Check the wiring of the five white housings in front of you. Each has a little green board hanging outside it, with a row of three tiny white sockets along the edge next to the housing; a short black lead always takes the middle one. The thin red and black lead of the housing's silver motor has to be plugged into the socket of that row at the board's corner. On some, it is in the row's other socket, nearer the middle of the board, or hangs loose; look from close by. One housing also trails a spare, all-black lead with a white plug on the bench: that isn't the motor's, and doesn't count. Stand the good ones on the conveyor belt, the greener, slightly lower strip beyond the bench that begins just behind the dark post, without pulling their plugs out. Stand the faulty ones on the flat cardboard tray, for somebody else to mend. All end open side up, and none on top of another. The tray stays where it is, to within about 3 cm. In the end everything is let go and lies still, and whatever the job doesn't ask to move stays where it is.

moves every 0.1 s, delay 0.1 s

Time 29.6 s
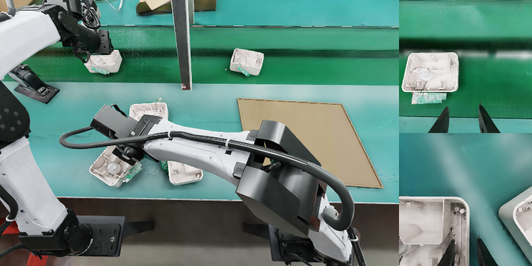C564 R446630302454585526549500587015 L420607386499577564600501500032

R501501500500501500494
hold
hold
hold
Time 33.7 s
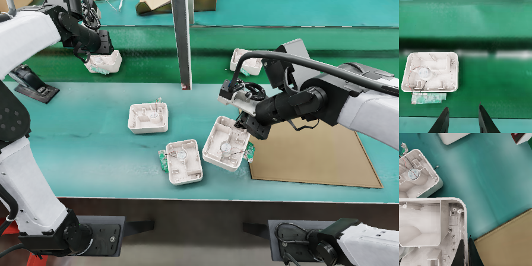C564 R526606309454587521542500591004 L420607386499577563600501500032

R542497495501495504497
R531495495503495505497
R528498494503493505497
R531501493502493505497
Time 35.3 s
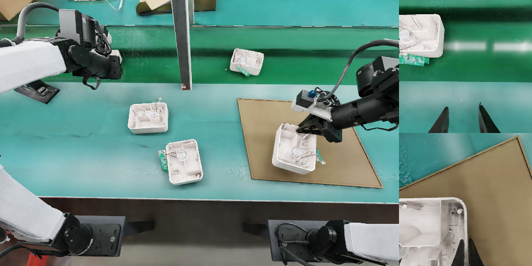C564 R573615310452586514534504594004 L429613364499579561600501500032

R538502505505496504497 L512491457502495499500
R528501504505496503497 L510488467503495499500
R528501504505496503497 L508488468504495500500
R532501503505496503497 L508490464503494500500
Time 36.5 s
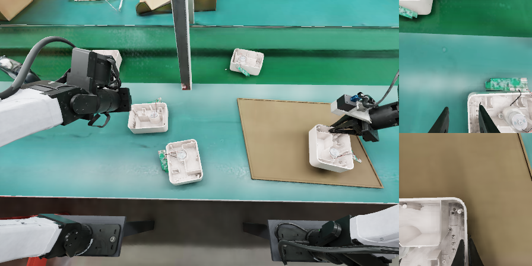C564 R601622313448585513527502596004 L441614336497580560600501504032

R510503498 L499493485502496500500
R507503499 L497493490502496500500
R505504499 L496494492502497500500
R504506499 L495495493502497500500
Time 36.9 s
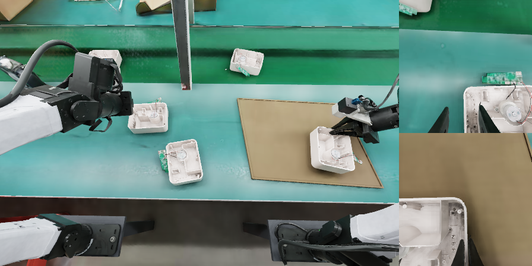C564 R603624313448584512526502597004 L442614333496579561600501505032

R503507498 L496495493501497499500
R502508496 L496494494502497499500
R501507494 L496494494502497499500
R500505493499502502497 L496495495
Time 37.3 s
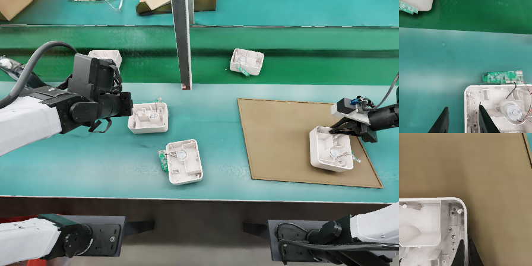C564 R604626314449585514525500597004 L442614333496579562600500506032

R499504492499502502497 L498498497
R499504492499502502497 L499501498
R499503492499502503497 L499501498
R499503493500502503497
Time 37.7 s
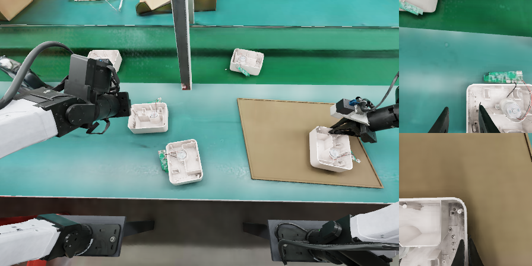C564 R604626314449585513525500597004 L441613332495578562600500508032

R499501495
R499499498
R499497500
R499497501
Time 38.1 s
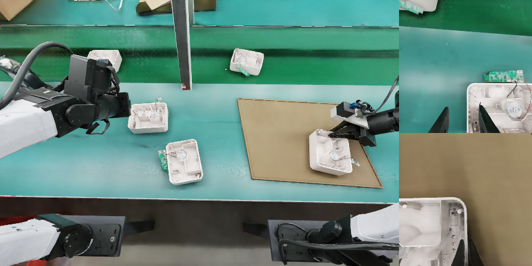C564 R604628312448584513527502596004 L441613332495578562600500508032

R499498501
R499498501
R500498501
R500498501
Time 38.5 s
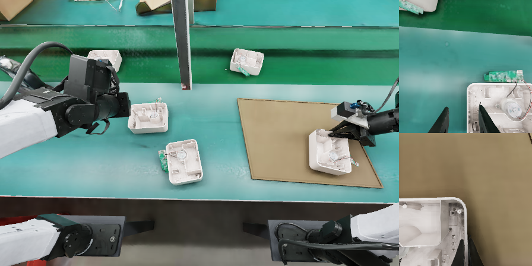C564 R604627312447584514527501596004 L441613332495578562600500508032

R501498500
hold
hold
hold
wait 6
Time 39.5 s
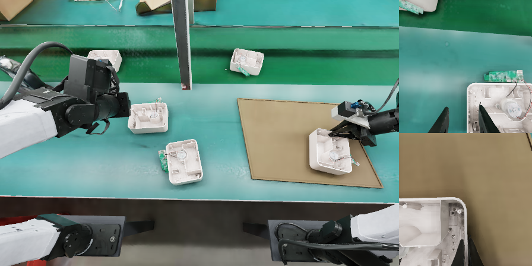C564 R604627312447584514527501596004 L441613332495578562600500508032

hold
R500500500499500500518 L498509505500501500506
R500500500499500500518 L496519509500501500506
R500486500503500497513 L496528508
R500471500507500494500 L496539503496501501500
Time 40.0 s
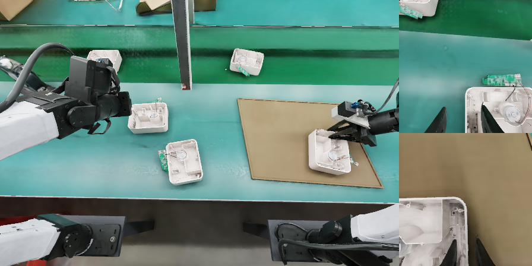C564 R604627312447584515527500596020 L442613333496576565600499507037

R498461499509500493500 L496542500495500501500
R496462498508499493500 L496540500496500501500
R495479497503499496500 L496530499496500501500
R490488496500499498511 L499520498496500500487
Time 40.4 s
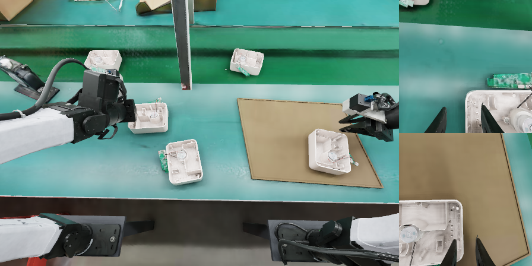C564 R604613313455586525527486595020 L441623334496577564600500507037

R487492495499499499511 L502511500498500500487
R484492494499498499506 L504509501498500500493
R482494495498498500500 L502509501
R483498495497498501500 L502509501
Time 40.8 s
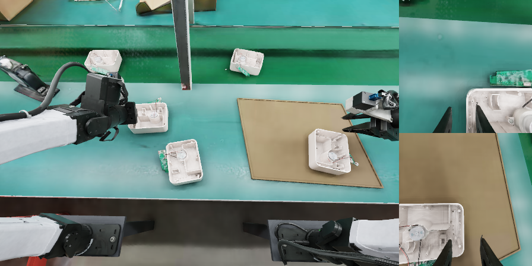C564 R602609311457586527525483595031 L441625333496577563600500507025

R485501495496499501500 L502508501
R486501496496499501500 L501508501
R486501496496499501500 L501508501
R486501496496498501500 L501508501
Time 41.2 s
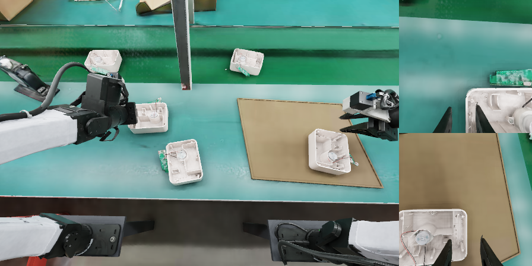C564 R599607310456586527524483596031 L441626333495577563600500507025

R486501496496498501500 L501506501
R489503497496499500500 L501502502
R492503497496499500500 L501499503
R494504497496500500500 L501498503
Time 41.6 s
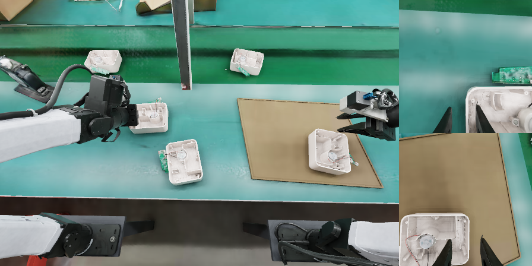C564 R596606310456586526523483596031 L441628333495579561600501507025

R496505498496500500500 L501498503
R496505498497500500500 L501497503
R496505498497499500500 L501497503
R497504498 L501497502
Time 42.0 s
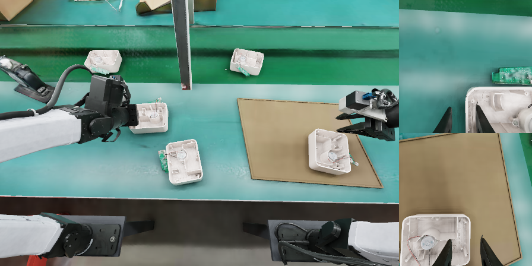C564 R595606309455586525523484596031 L442628333495579561600501507025

R498503499 L501498502
R499503500
R500502500
R500502500
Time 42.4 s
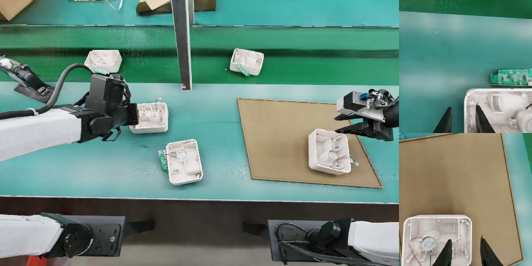C564 R595607309456587523522485596031 L442627333495579562600500507025

R500502500
hold
hold
hold
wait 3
